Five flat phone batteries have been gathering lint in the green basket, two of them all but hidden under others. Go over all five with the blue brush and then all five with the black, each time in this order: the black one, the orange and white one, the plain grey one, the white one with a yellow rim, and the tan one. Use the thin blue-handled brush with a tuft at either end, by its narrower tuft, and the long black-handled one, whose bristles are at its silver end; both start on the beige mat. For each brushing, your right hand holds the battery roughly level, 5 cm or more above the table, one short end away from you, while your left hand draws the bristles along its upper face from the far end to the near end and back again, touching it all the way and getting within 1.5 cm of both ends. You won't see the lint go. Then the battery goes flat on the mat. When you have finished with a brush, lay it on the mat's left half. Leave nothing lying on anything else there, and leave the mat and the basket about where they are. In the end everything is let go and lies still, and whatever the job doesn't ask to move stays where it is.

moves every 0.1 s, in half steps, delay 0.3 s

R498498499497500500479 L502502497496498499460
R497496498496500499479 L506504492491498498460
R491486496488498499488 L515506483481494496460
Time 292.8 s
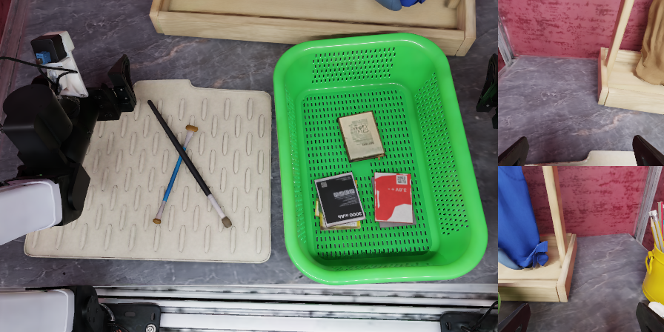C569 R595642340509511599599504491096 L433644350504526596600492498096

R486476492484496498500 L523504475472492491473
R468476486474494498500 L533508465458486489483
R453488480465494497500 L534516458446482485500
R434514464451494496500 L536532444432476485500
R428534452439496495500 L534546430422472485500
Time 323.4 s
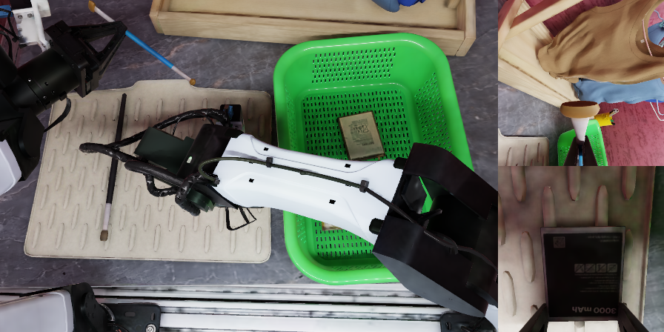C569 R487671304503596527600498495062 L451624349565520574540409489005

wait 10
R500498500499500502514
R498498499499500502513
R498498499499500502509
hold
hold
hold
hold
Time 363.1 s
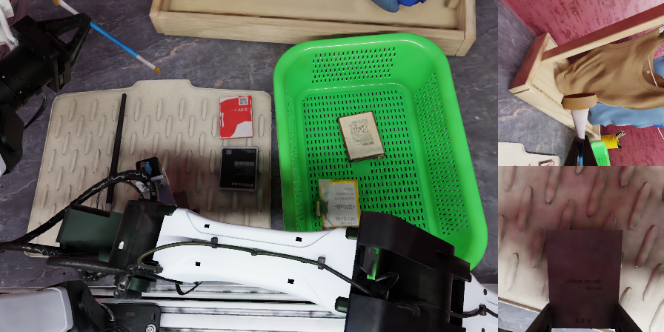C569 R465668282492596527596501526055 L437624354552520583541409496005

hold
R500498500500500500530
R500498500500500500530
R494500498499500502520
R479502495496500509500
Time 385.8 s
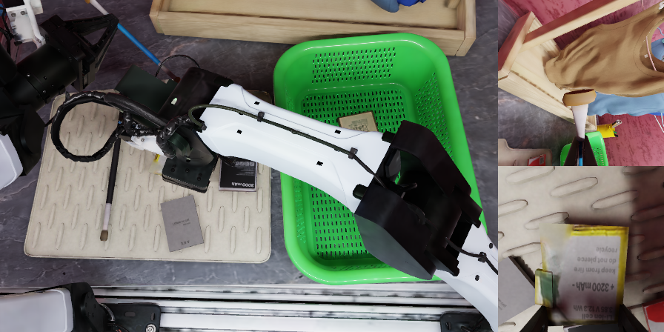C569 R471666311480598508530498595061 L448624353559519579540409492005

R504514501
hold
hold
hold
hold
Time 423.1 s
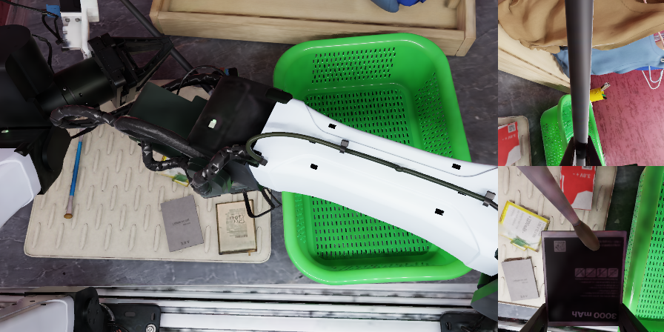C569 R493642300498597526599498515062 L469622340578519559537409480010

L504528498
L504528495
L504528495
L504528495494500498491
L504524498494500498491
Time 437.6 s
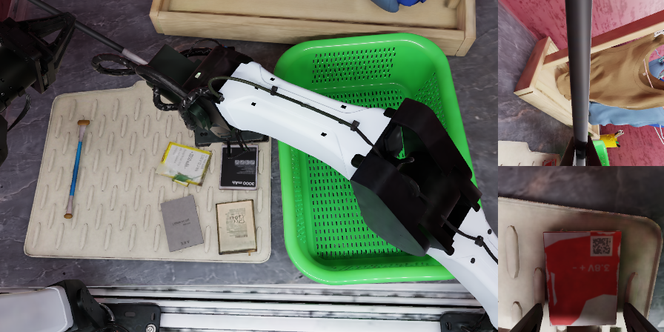C569 R486671329502597526600497503067 L432623353552519583541409495010

R504504498500500500490
R504504498500500500490
R504502498
R505504496
R505492496
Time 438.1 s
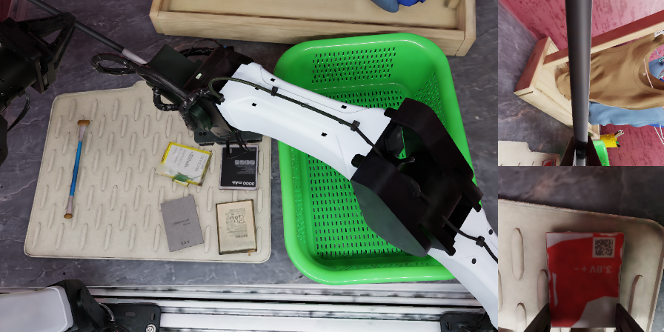C569 R486671329500597526600499503057 L432623353552519583541409495010

R504482498
R505450496
R505420496
R505404486
R508404476
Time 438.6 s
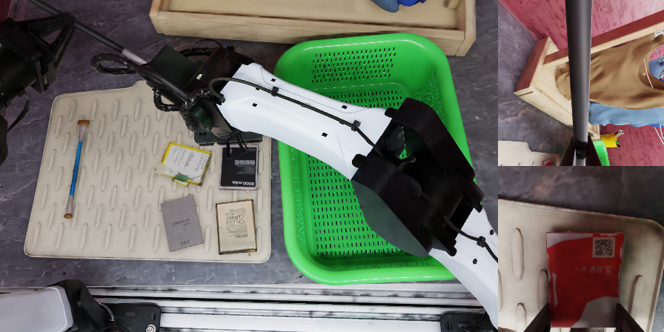C569 R486671329501597526600499503057 L432623353552519583541409495010

R521420441498494496490
R524410416498490499490
R526394390502486504490
R520386375505484506490
R514398386506486509490 L514500495500502500491
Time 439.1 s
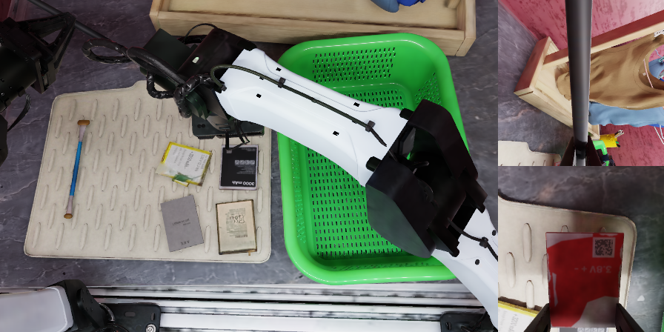C569 R488662326503597524600496503057 L432623353552519583541409495010

R511416404504488508490 L527500490500506500491
R514442433502492504490 L563496475500516500491
R514460453 L599486463502526501491
R512470474 L632478448504534501491
R510474483 L647474442506538502490
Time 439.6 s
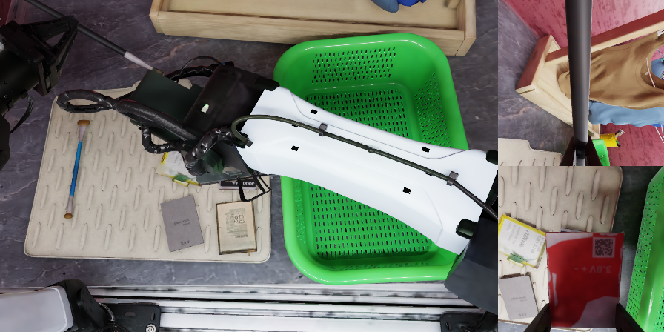C569 R491646305498597525599498514057 L434625352553520582540409496010

R509472487 L633482447504536501491
R508472489 L616490454503532500491
R505470489 L578502468500522500491
R505468489 L557508477501516498491
R504472491 L531506488503508500491
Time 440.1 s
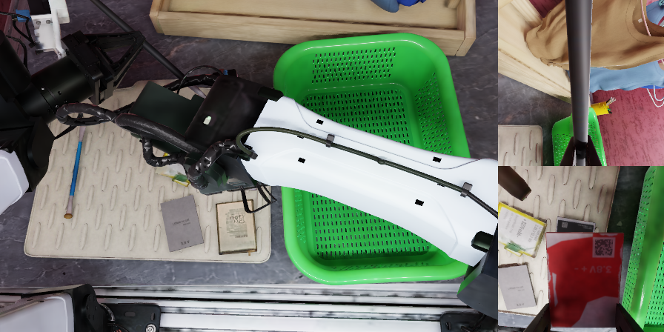C569 R493646302500597524599497514057 L461623343572520567539409486010

R503482492 L518508493504506498491
R501494496 L510504500
L507502500
L506500499
R497502500 L506500499
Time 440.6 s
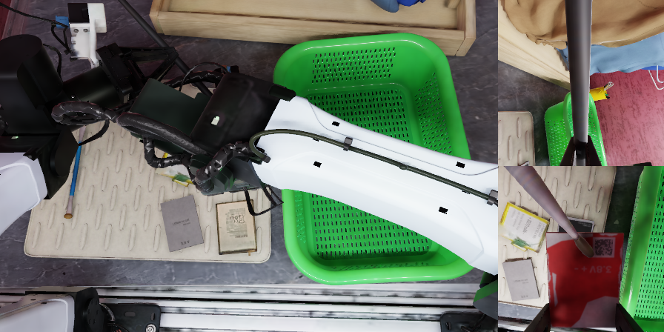C569 R493642301498597525599499514057 L470627339578521559537408484010

R496502502 L504500501
R496502502 L504500501
R496502502
R496502502 L504500501
R496502502
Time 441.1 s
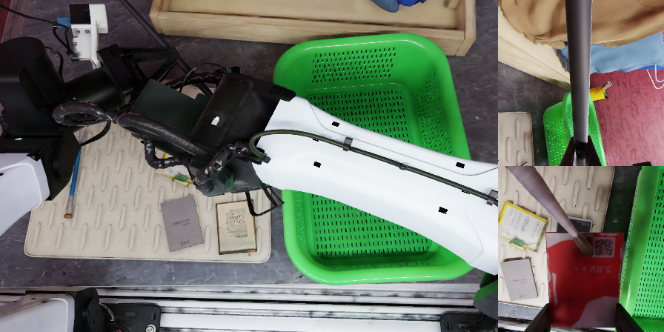C569 R494642301498597525599498514057 L470627339578520559536408483010

R496502502
R496502502
R496502502
R496502502
R496502502
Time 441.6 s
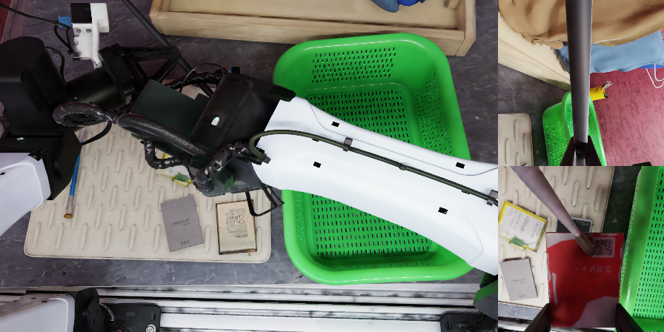C569 R494642301498597525599498514057 L471627339579519559536408482010

R496502502
R496502502
R496502502
R496502502
R496502502
R496502502
R496502502
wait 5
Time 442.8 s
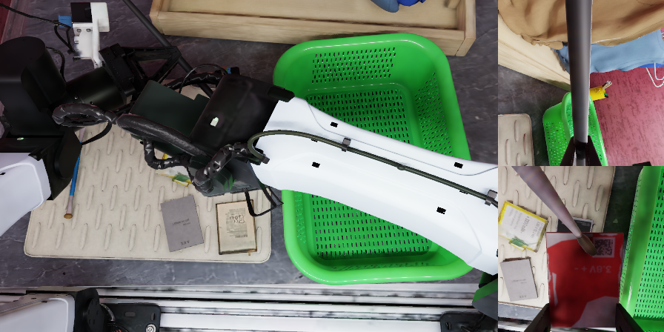C569 R494642301498597525599498514057 L471627339579519559536409481010

L502504491
L503508482
L505506466
R500494500 L510500453
R501490506 L514494443
R502490507 L513494442
R504492505 L510494450
R504492501 L508496456
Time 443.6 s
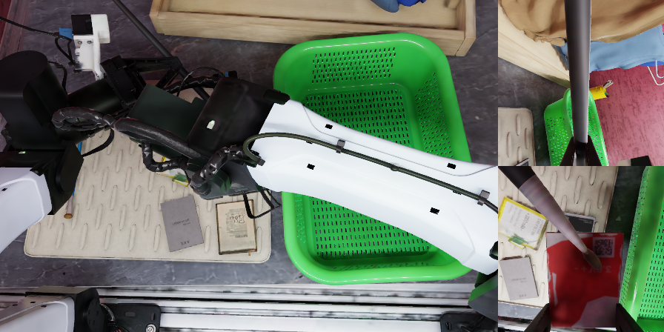C569 R493643300498597524599498515057 L471628336578519560537409482010

R506492499 L505498466
R506492499 L503498472
R505494496 L501498481
R504494495 L502500484
R504494495 L501500488
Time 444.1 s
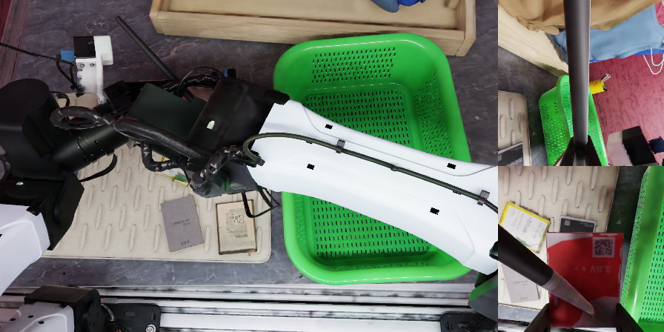C569 R493643301498597526599498515057 L473627326578519559537409480010

R504494495 L502500491
R504494495 L502500491
R502494497 L500500493
R502494497 L500500493
R501494498 L500500493
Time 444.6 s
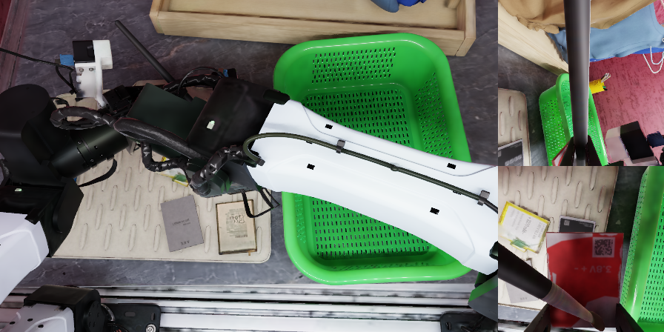C569 R493643301498597526599498515057 L473627324578519560537409480010

R501496498 L501500496
hold
hold
hold
hold
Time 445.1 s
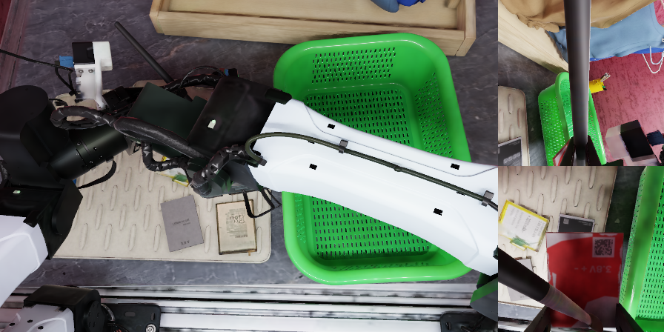C569 R493642300498597525599498515057 L473627324578519560537409481010

L500500507
L497500518
L496500536
L494496552
R496498502 L486492569506498502491
R496500502 L478486581512492504491
L472482591517488507491
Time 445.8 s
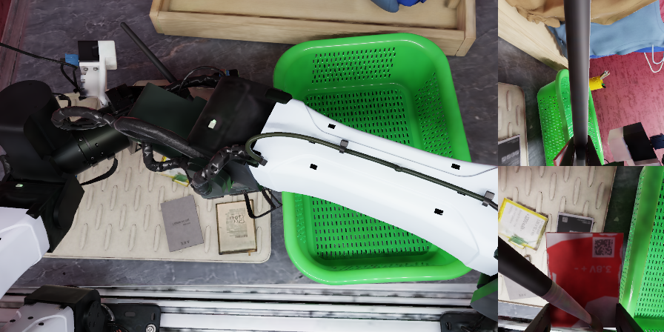C569 R494642300499597525599497515057 L474628325580520556535408484010

L472478596520486507491
R502502497 L468474601522486507491
R505502496 L467474602522486507491
R505502496 L444464593524478508491
R505502496 L422454579523472509491
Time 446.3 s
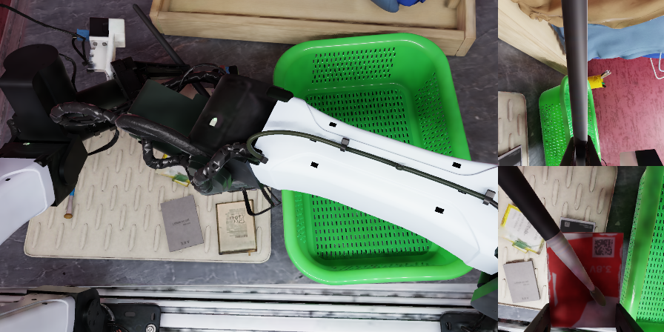C569 R493642301497596526599499514057 L474630335583522551532406488010

R502494504 L387450566521460508491
R499490514 L367452559517456507491
R492474538500502497490 L360452546514454505491
R489468556501504496490 L360444539516456505491
R484466585512508491490 L378440534518462506491
